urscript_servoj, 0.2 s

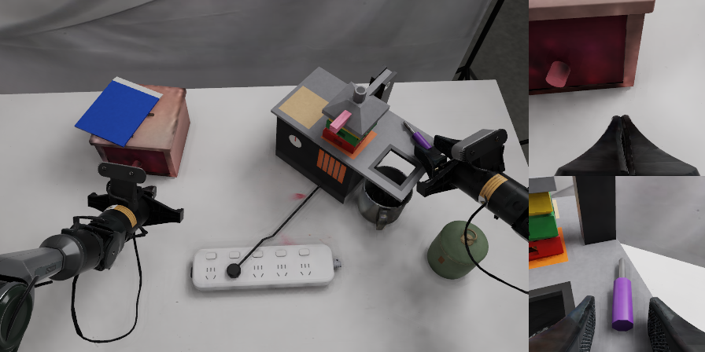R joints -33 106 -51 -68 -45 41, 463 -284 166, 82 45 -35, 48 -88 0, 37. L joints -9 111 -45 7 -20 -6, 438 208 66, 75 -18 -64, -22 -98 2, 0. Camera 8 6 847, 51 -1 -86, -2 -100 0
servoj([-0.5753, 1.8458, -0.8918, -1.1814, -0.7837, 0.7090]) # right
rq_move(161) # right
servoj([-0.1648, 1.9428, -0.7930, 0.1163, -0.3456, -0.1014]) # left
rq_move(255) # left

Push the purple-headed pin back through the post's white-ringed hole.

servoj([-0.5513, 1.8662, -0.9077, -1.1446, -0.7613, 0.6902]) # right
rq_move(162) # right
servoj([-0.2350, 1.8870, -0.8361, 0.1384, -0.1071, -0.1671]) # left
